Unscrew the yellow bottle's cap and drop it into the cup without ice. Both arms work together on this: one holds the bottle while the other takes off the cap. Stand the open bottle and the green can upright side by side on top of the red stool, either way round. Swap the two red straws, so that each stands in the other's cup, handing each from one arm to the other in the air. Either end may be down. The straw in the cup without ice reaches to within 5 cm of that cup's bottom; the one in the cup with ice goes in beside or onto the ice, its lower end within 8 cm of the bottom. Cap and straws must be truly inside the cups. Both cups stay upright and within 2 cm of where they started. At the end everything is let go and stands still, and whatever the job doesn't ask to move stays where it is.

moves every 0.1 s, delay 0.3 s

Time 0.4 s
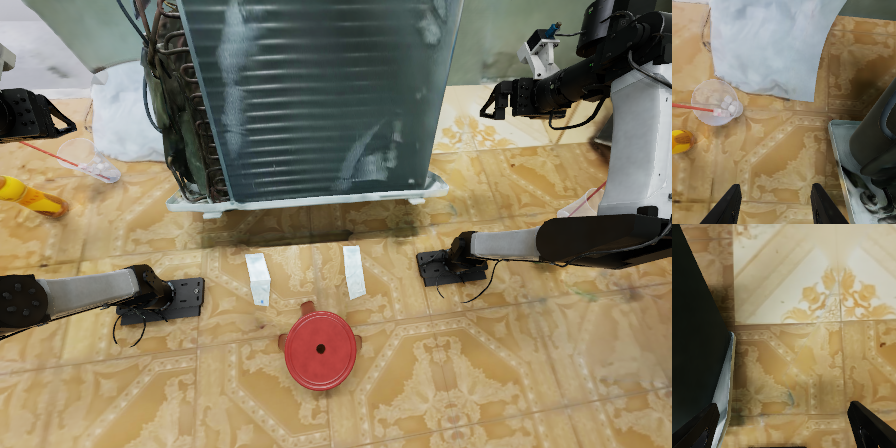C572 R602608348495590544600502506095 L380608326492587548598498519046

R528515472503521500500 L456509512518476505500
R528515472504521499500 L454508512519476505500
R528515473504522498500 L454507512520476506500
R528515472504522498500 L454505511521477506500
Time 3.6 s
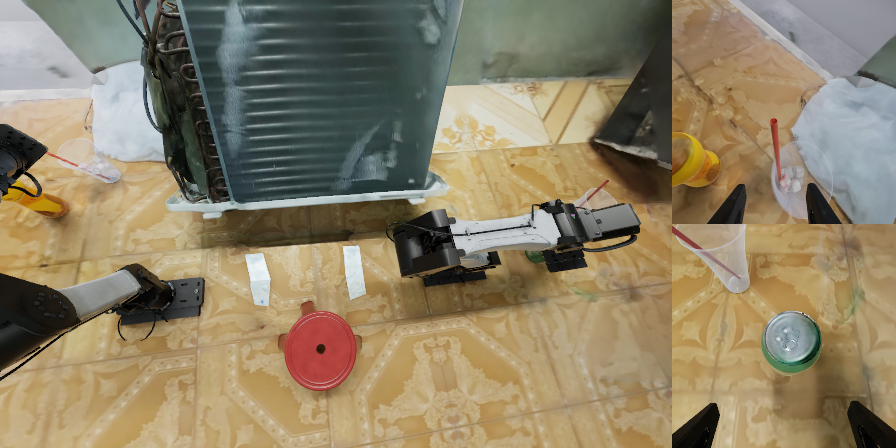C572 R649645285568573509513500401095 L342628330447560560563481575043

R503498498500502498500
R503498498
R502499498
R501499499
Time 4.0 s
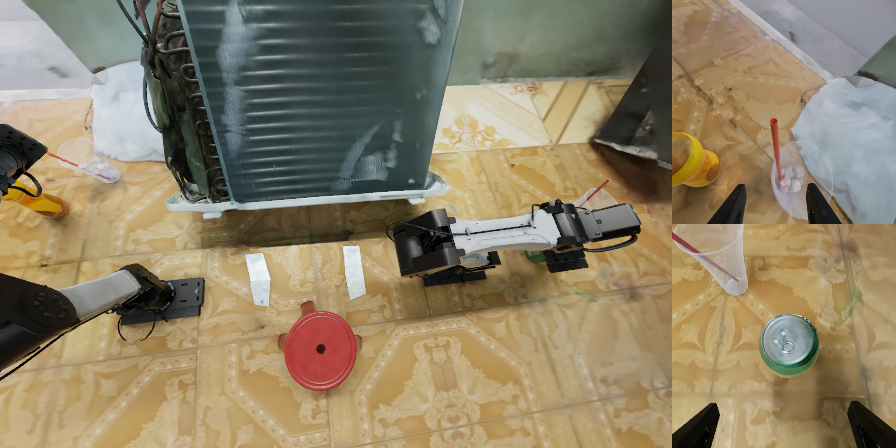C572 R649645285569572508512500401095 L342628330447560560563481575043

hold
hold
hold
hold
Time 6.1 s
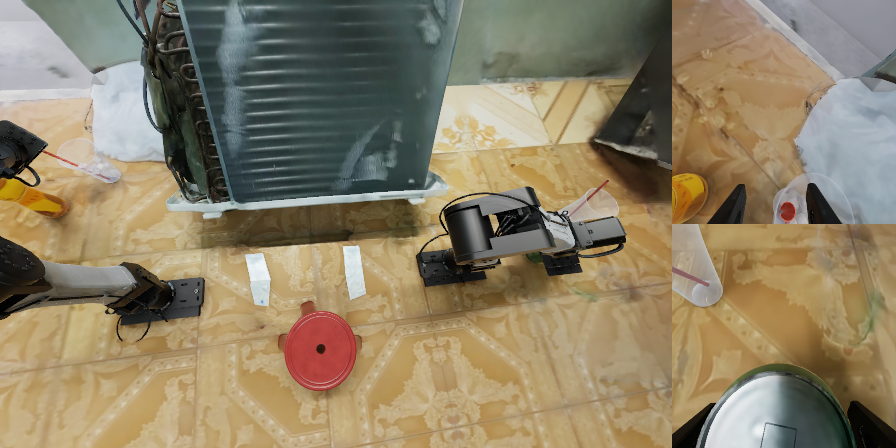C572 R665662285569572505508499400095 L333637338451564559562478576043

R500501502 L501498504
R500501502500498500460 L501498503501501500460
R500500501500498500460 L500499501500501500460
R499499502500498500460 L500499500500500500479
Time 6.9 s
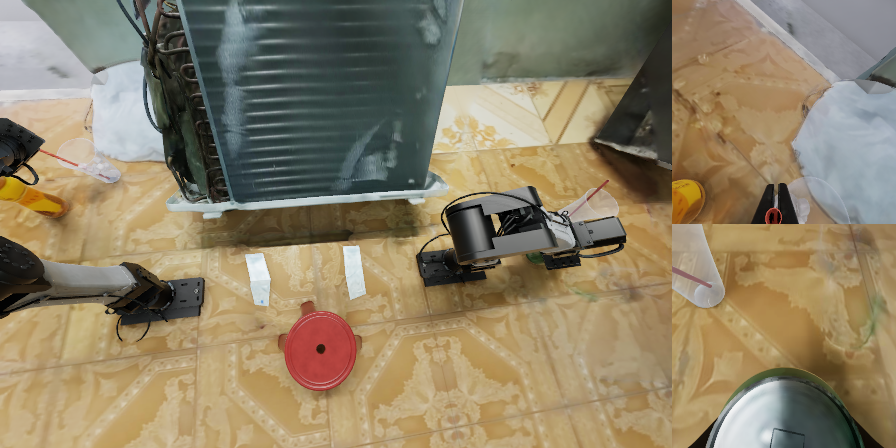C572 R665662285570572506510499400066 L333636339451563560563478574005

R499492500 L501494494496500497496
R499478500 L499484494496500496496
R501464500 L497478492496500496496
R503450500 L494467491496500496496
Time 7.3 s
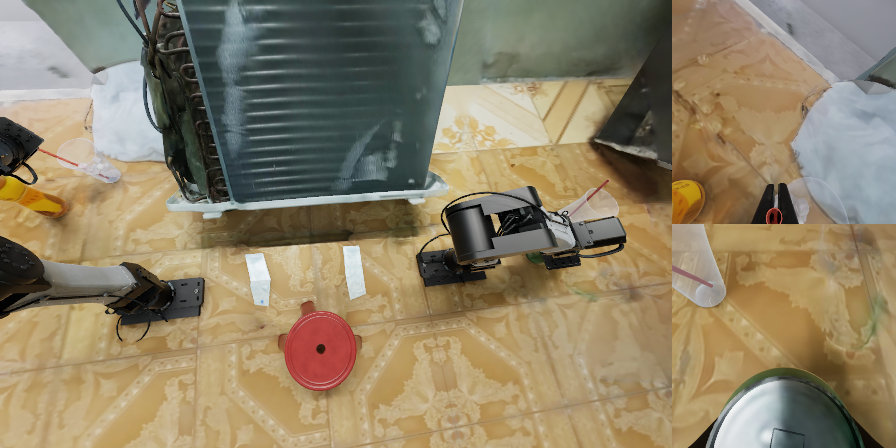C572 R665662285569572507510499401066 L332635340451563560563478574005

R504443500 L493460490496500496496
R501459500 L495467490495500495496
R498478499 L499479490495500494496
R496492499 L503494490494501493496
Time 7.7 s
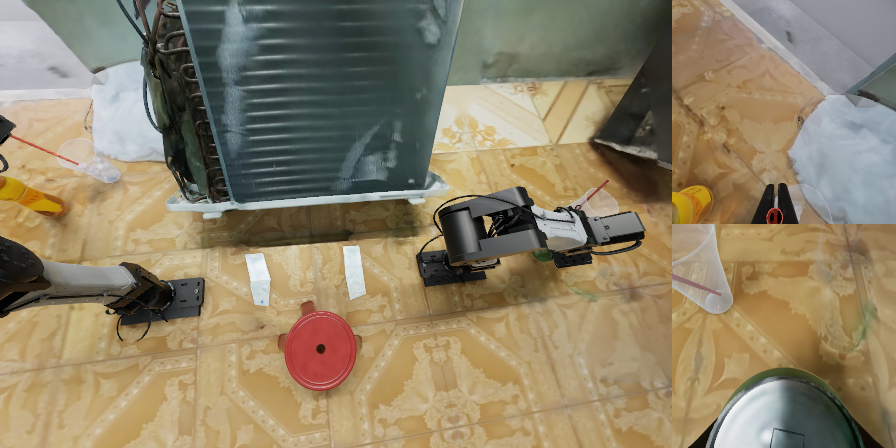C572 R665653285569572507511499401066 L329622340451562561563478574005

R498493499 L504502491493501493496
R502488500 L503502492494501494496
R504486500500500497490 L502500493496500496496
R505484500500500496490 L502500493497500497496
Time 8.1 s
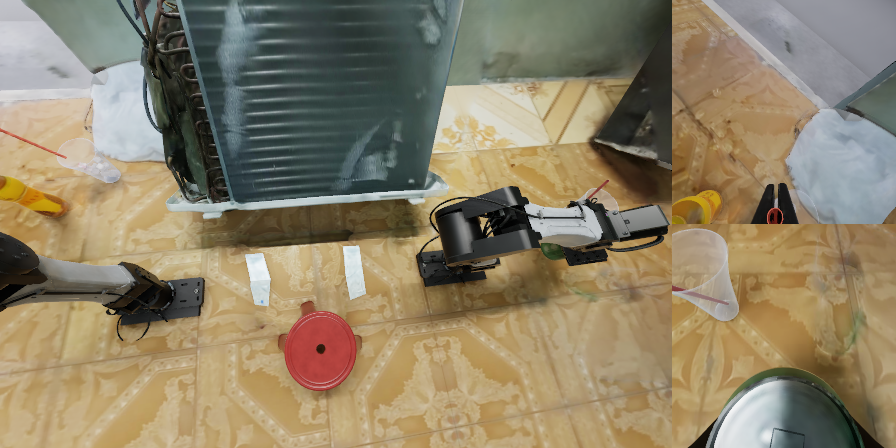C572 R664648285568573507511500401066 L327610339451562561563477574005

R506484500500500495490 L501500494497500497496
R507484500501501495490 L500499494497500497496
R507484500501501495490 L500497495497500497496
R507484500501501495490 L501499495497500497496
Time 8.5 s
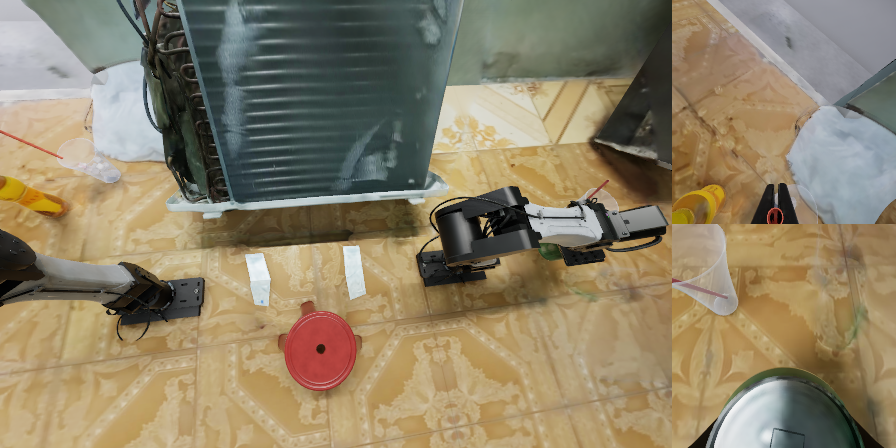C572 R663648285566575507511499401066 L327608338452564560563478574005

R506486500501501496490 L502503495498500497496
R504490500501501497490 L502506495498500497496
R502495500 L502507495498500497496
R501498500 L502507495498500497496
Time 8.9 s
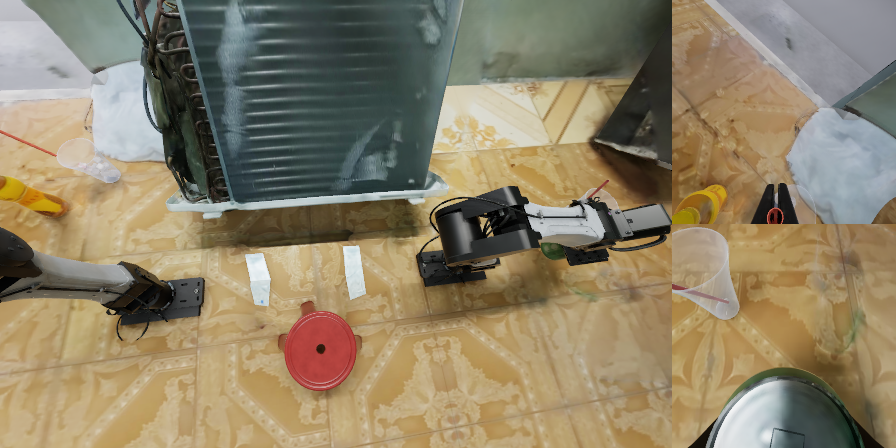C572 R664646285568573507511499401066 L326604338452564560563478574005

L502507495498500498496
L502507496498500498496
L502506496498500498496
L502506497
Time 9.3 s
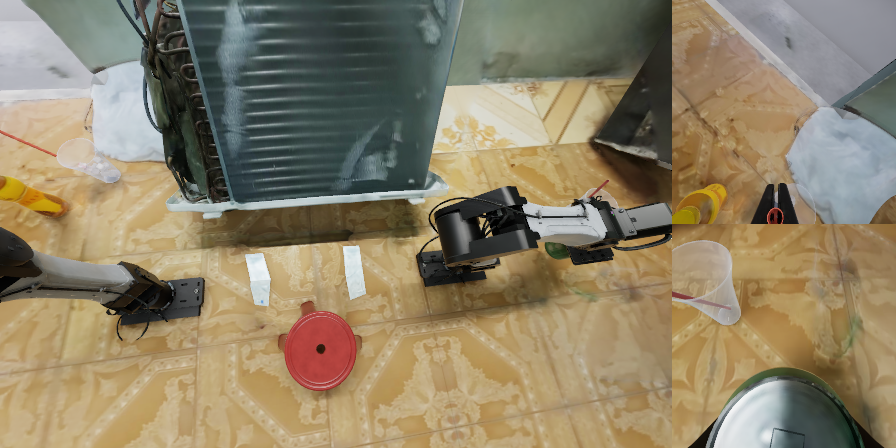C572 R665645285569572507511499401066 L326605338453565560563478574005

L501505498
L501503499
L501503500
L500502500
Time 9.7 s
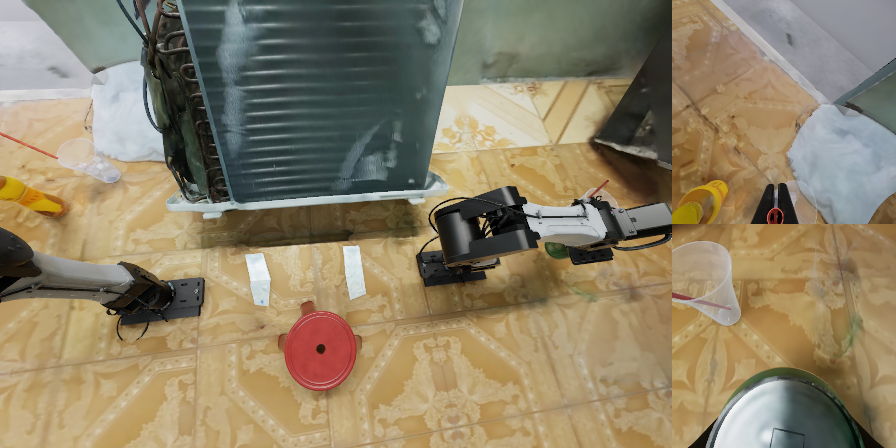C572 R665645285569572507510500401066 L326605337453566559563478574005

hold
hold
hold
R498498503499498500490 L504498500500501502496
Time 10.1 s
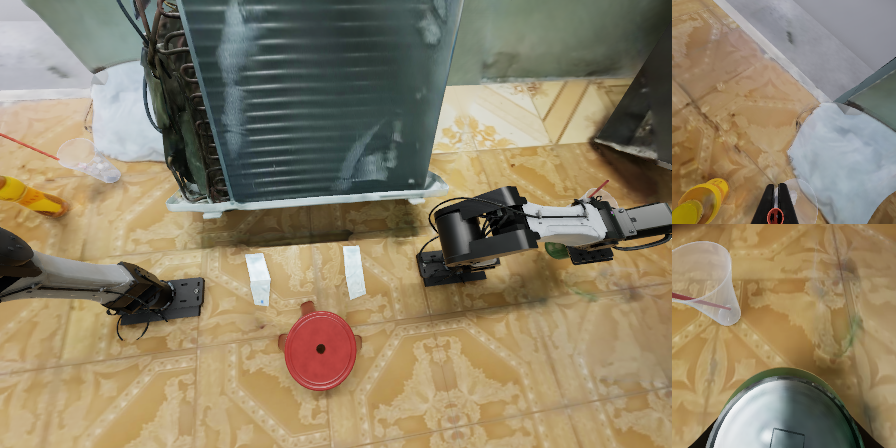C572 R665645285569572507510500401066 L326606337454567558563478575005

R495496507498496501490 L508495500500503504496
R487491516496491503490 L519487499501507510496
R479488524494486505490 L528474498502510516496
R470488526492482507490 L537463498505514522496
R464491524490481508490 L537457499506515526496
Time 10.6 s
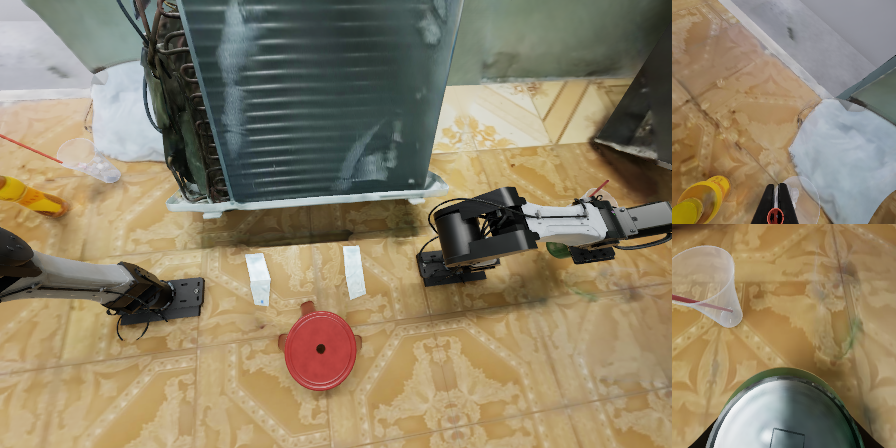C572 R665643287570571508512500401066 L327608336455568558563479574005

R460494520489481510490 L536460498506515527496
R457495518488481510490 L534464498505514527496
R457494515487480510490 L535467498506514527496
R456494513487480509490 L535467497506514527496
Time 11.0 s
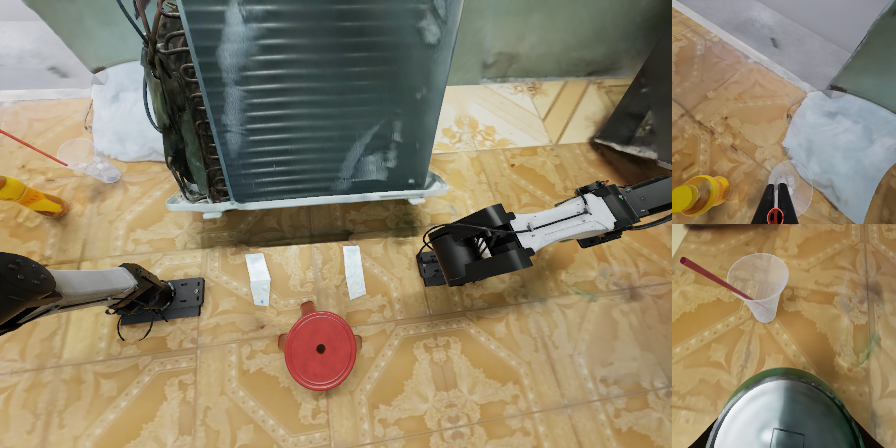C572 R660636296568571517528497404066 L338604335455562564575487565005

R456493510487480509490 L536467496507513527496
R456493509487479508490 L536466496508513527496
R456492507487479507490 L536467495509513527496
R457492506487478507490 L536467495510513527496
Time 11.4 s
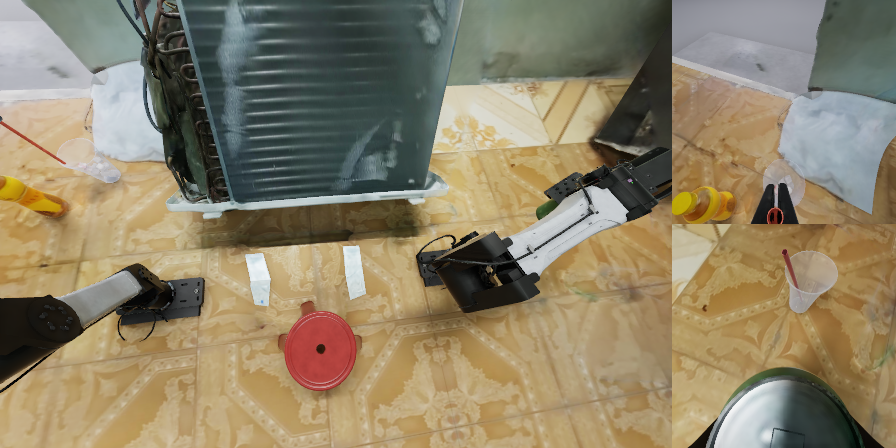C572 R648628306559576528551491415066 L353597334455548575587506549005

R458492505488478506490 L536467495511513527496
R459491503488478505490 L536466494511513526496
R460492503488478505490 L536465493512512526496
R461492504488478505490 L536465493513512525496
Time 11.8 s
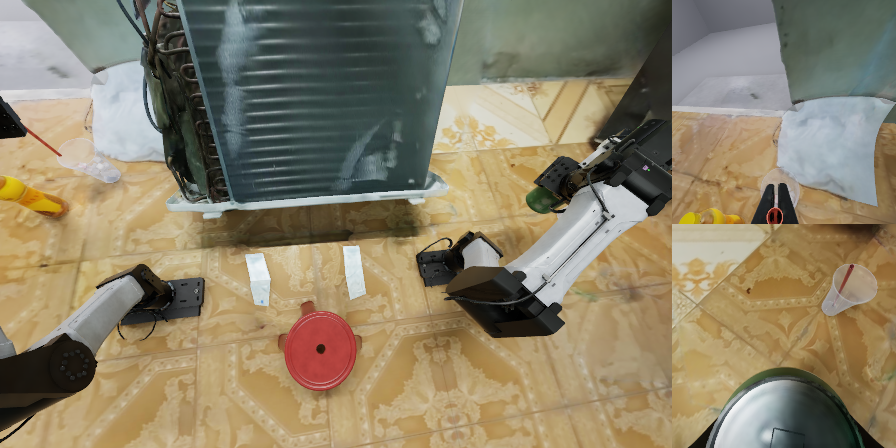C572 R636620312550578538571488431066 L367592332460533585591524534005

R463492503489478504490 L536466492513512525496
R463492502490478504490 L535466491513511524496
R463492500491479504490 L535465490514511524496
R462492500492478503490 L535465488515511524496
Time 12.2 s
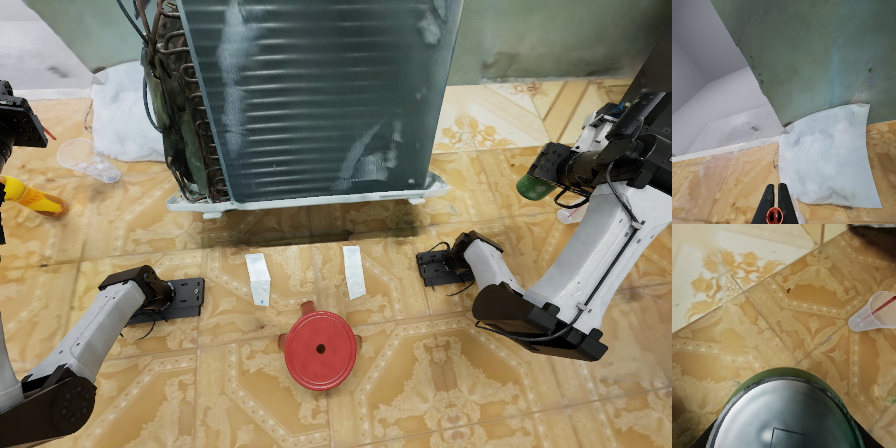C572 R625613317539579546585487450066 L378587330468520593589541522005

R460494500492478504490 L534465486515511523496
R460495499493478504490 L534464485516511522496
R460497496493479504490 L535465485516510522496
R459497495494478504490 L535467483516510521496
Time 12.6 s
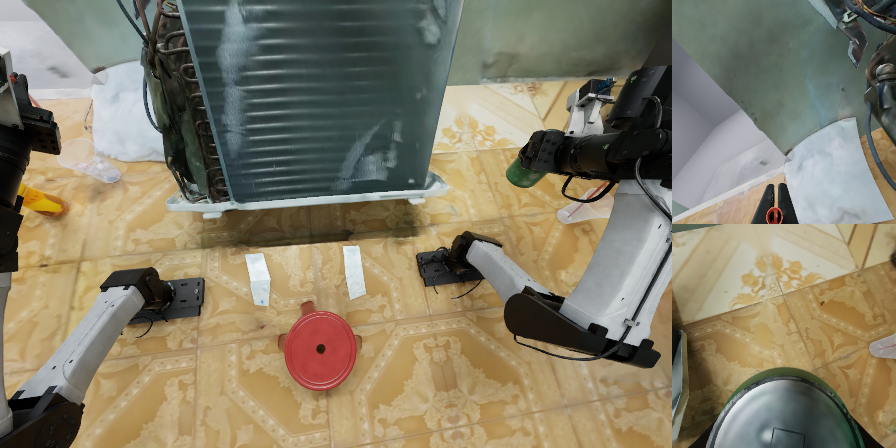C572 R611605321523580555597487478066 L393579327484502599578561512005

R458499491494478504490 L534467481516510520496
R459499490494478504490 L532467479516510519496
R459502487493478504490 L532470479516510518496
R460503485493478504490 L533472478516511517496
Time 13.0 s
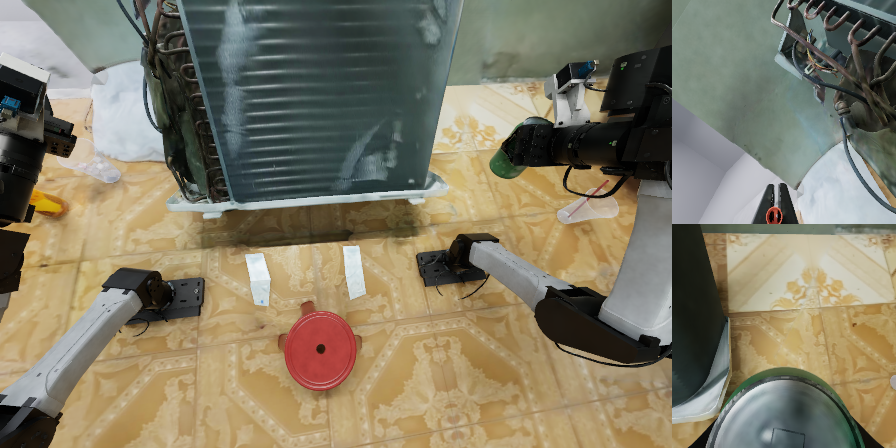C572 R597599323505580560599490505066 L407572324502489599565576507005

R459506482492478504490 L533474477516511516496
R460507479492478504490 L533476477515512515496
R461508476491478504490 L533479476514512514496
R463509474491478503490 L532480476513512513496
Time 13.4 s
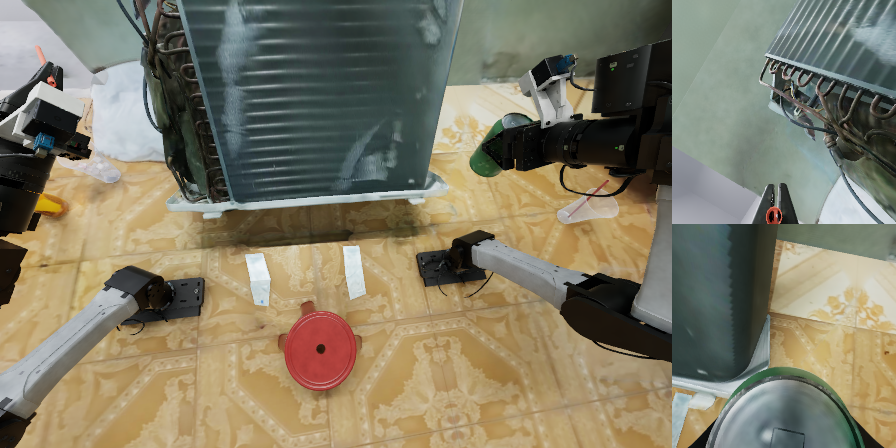C572 R585596321487579559596494528066 L418567319519480596552585507005

R464511472491478502490 L532482475513513512496
R465513470491478501490 L531482476512513511496
R466514469491479501490 L532484477511514509496
R467516469491479500490 L534485477510515509496
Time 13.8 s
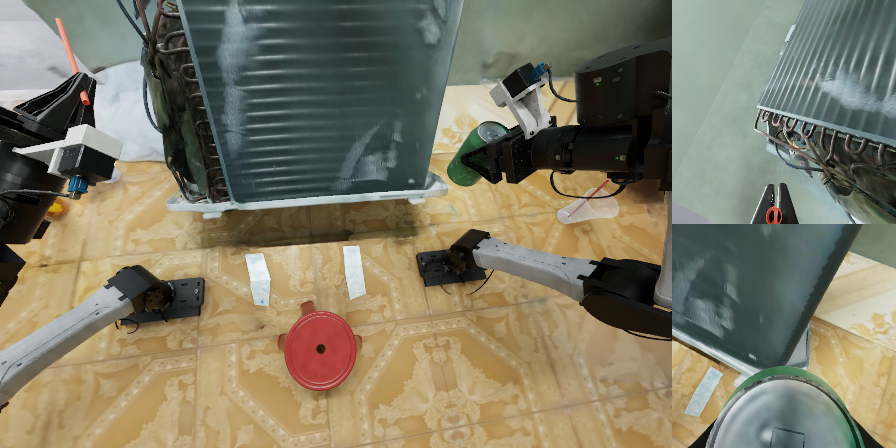C572 R570596314465579549583502556066 L434564312543476587536593508005

R468520469491479499490 L534487476508516508496
R469521468491479498490 L534487474507517507496
R469522466492480497490 L534490473506517507496
R470521465493480497490 L535494473505517507496
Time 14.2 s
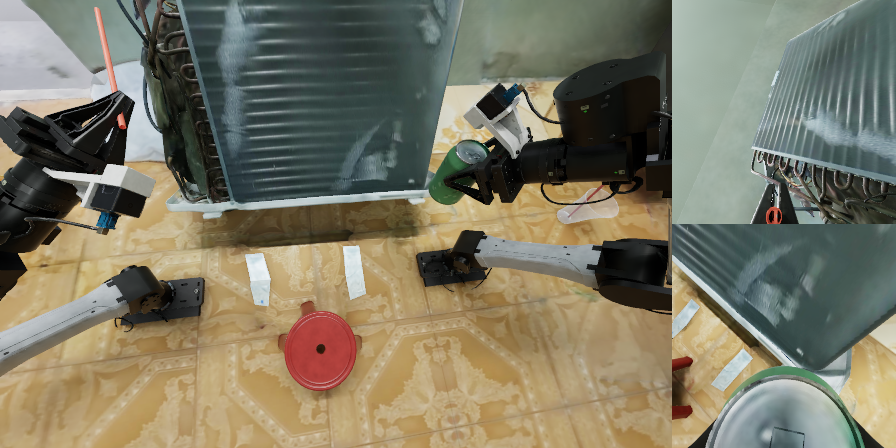C572 R559596304450580534565508576066 L446564305561477576524597509005

R471522464493480497490 L535498474504517508496
R473522465494481497490 L534499474503517508496
R474522464495481497490 L534499473502517507496
R475522462496481497490 L534499472501517507496
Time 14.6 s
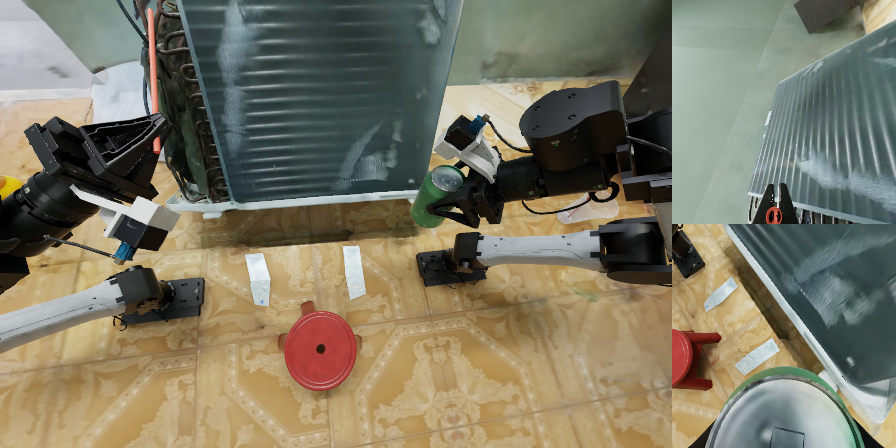C572 R550599294444581519547513587066 L457564299575481564517598510005

R476522462497481497490 L533500472501517507496
R476522462498482497490 L533500473501517507496
R476523462498482498490 L532501472501516506496
R477522461499482499490 L533501471500516506496
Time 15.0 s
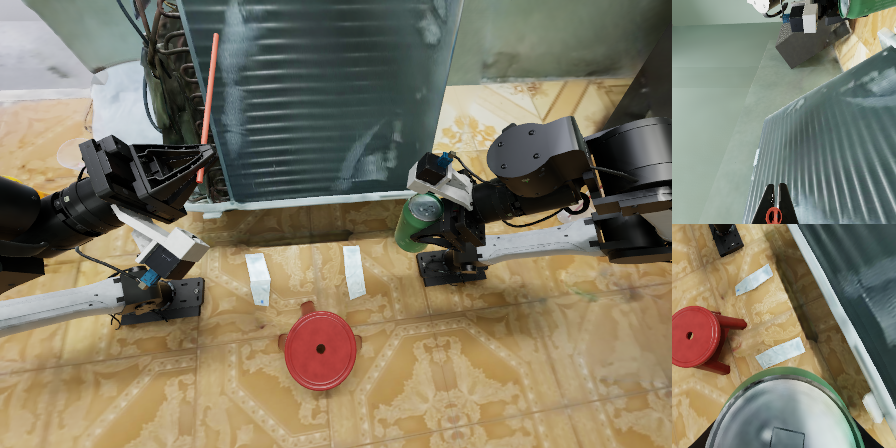C572 R541604282441581501524516596066 L472569291588491547506599508005

R478521461500483500490 L532501471500516506496
R478521460500483500490 L532500473500515506496
R477522461501483501490 L532502473499515506496
R478522461502483502490 L531502472499515506496
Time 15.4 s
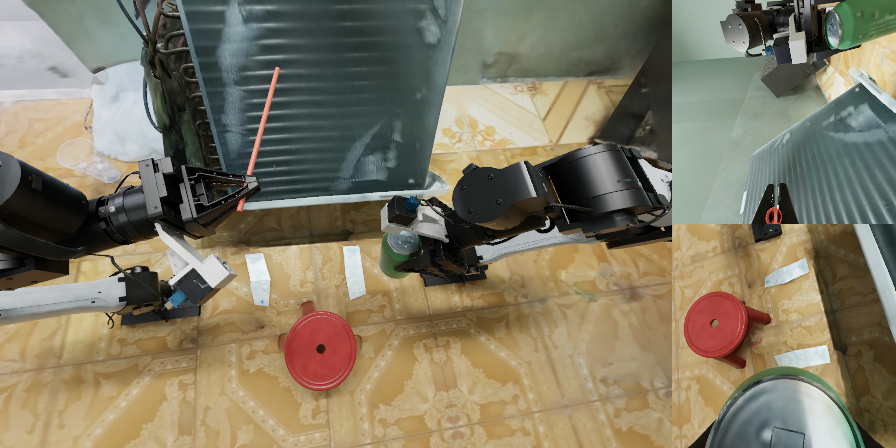C572 R534608271442581490508517598066 L482573284594501533497600508005

R478521460503483503490 L531502472499515505496
R478520460503483504490 L531503472499515505496
R477519460504484505490 L525502475499513504496
R477519461504484506490 L520500478499511503496
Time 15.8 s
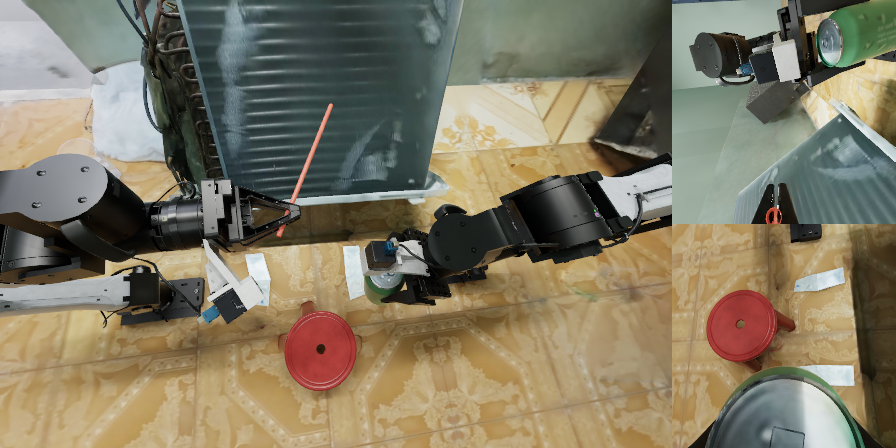C572 R527612259442579481491517598066 L495579277597512519486599508005

R478519460505485507490 L511493484500507500496
R479519463505486508490 L505489488500505498496
R485516474505490506490 L501487492500503497496
R487515478504491505490 L500486494499502497496
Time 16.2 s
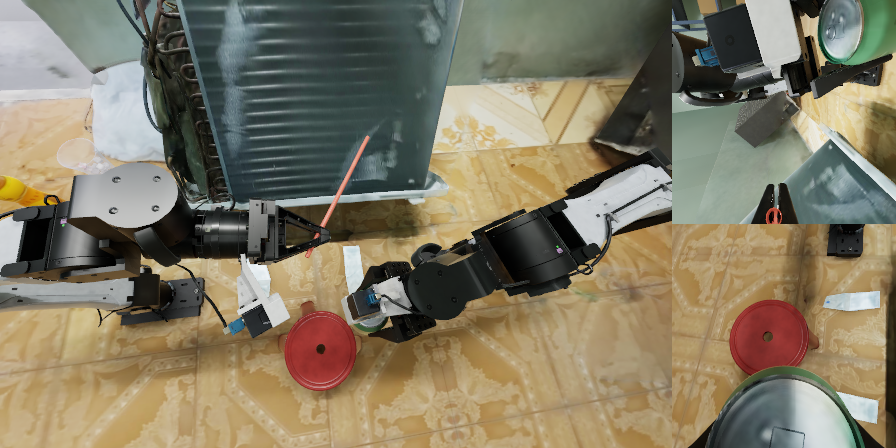C572 R519615244442576471471515595066 L505585270597522506477597509005

R489514481504492505490 L500486494499502497496
R490516480505492505490 L500486495499502497496
R492518481505493503490 L500488496499501497496
R495517489505495502490 L500494497
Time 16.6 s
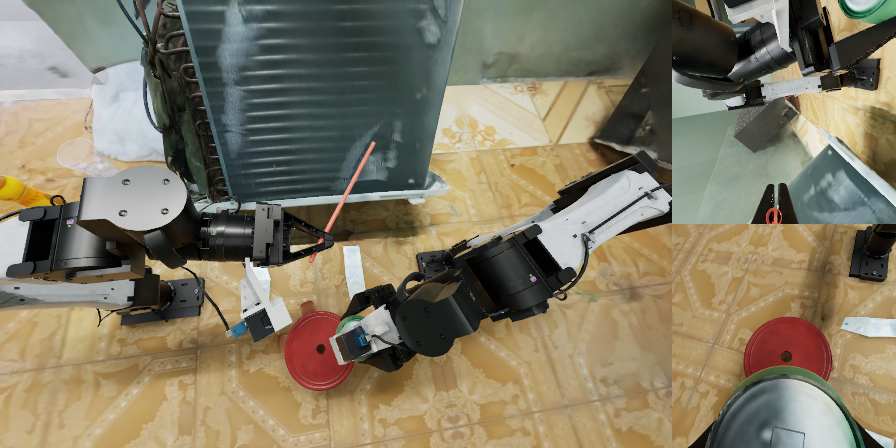C572 R514617235440572465461511591066 L505585269597523504477597510005

R496516491504496501490 L500498498
R497515493504496501490
R498516491504496501490 L500499502
R498518491505496500490 L500499502
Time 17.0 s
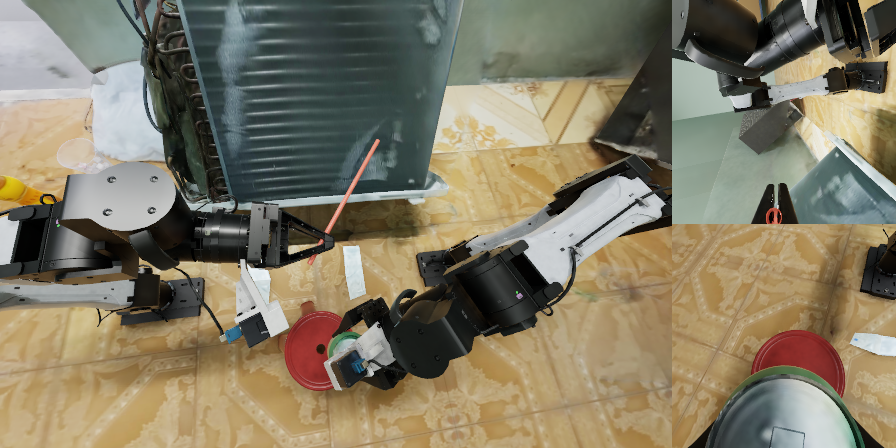C572 R512618229438569462455508589066 L505582268598521502479597510005

R499519491505496500490 L500499502
R499518492505496500490
R500517494504497500490 L500499502
R500516496504497500490
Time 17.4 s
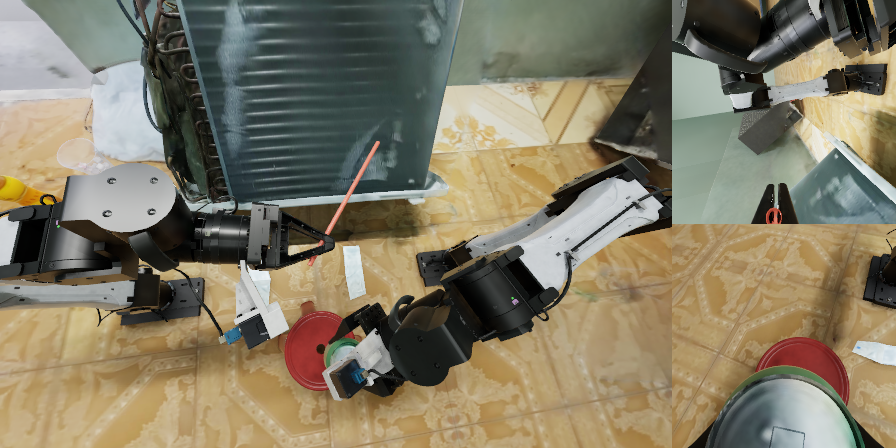C572 R510618227437567461452506588066 L505582267598521502479597509005

R501517498504498499490
R501517499504498498490
R502517499504499498490
R502517500504499497490
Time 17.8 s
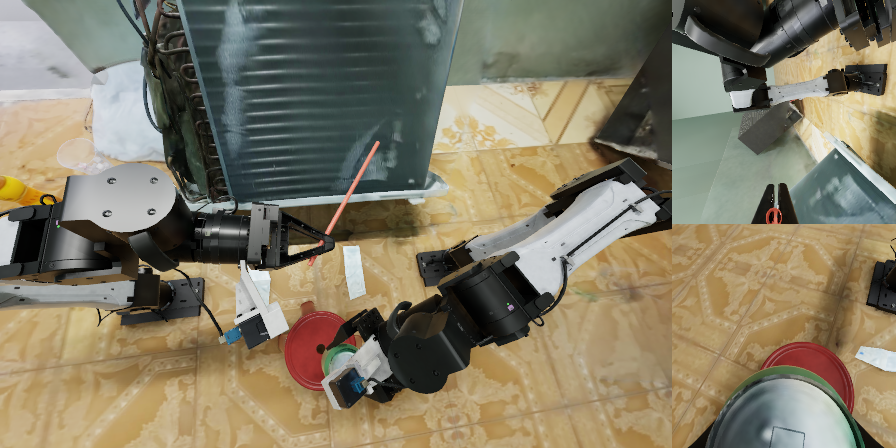C572 R510618225437566460450505587066 L505582267598521502479597509005

R502517500504499498490
R502515500504499498490
R502510500503499498490
R501503500
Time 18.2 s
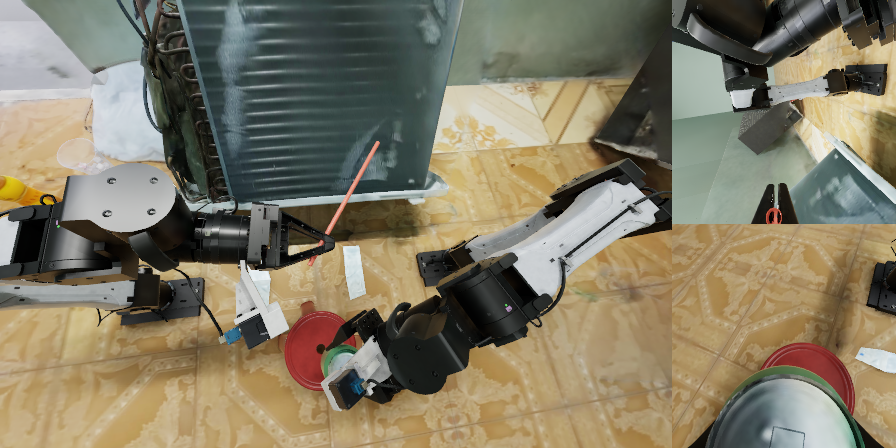C572 R509619225437567460450505586066 L506582267598521502479597509005

hold
hold
hold
R500504501501500499490
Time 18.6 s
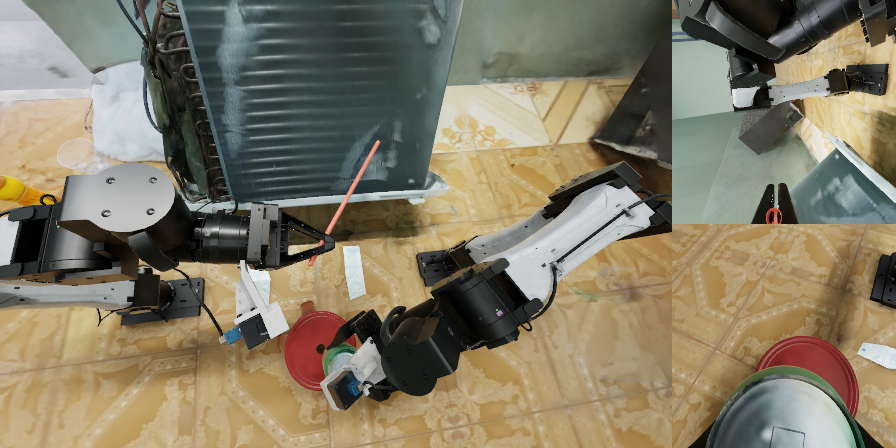C572 R510623225439569461449503586066 L506582267598520502480597509005

R499508501502500499490
R499516501503500498490
R499524501504500497490
R499525500503500497490
R499521499
R498512498
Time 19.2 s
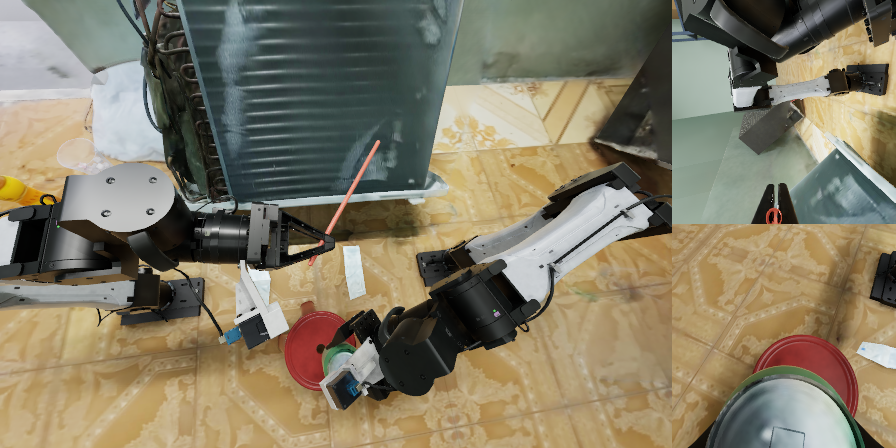C572 R510625225439570462449502586066 L506582267598520502480598509005

R498507498
R498505498499500501529
R500505499500500500529
R501505500500500499526
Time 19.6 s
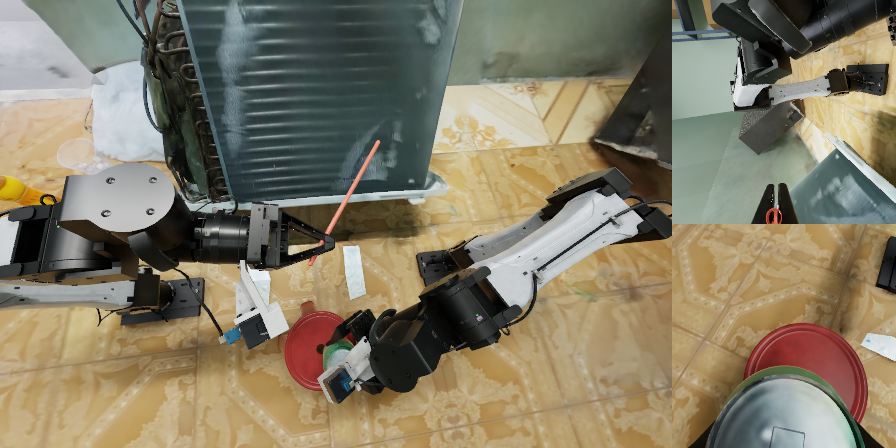C572 R510631225441572464449501586066 L506582267598520502480598509005

R502507501
R504506502
R506505503
R515492509
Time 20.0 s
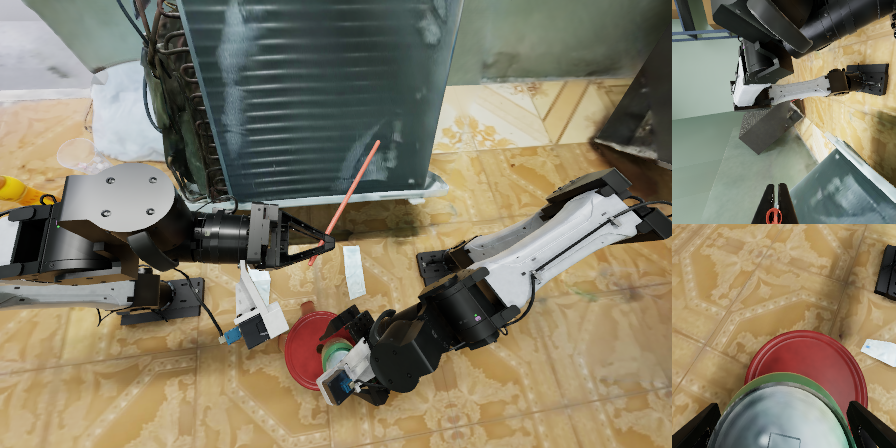C572 R509630224439570463449501586093 L506582267598520502480598509005

R523479514
R532464521499502498500
R535453526497503498500
R529457529492507497500
R522469532488511493500
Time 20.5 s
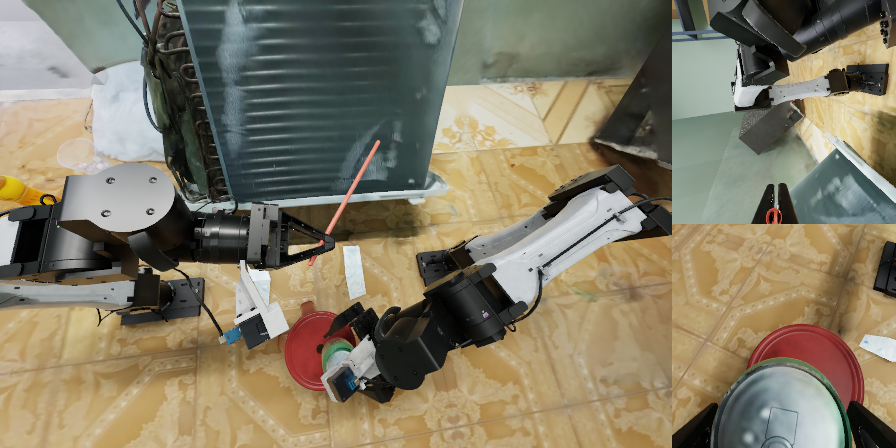C572 R512628226440571464449501586094 L506582267598520502480598509005

R516482533484515490500
R513486531481516489500
R514483528478516490460
R514481527476516491460
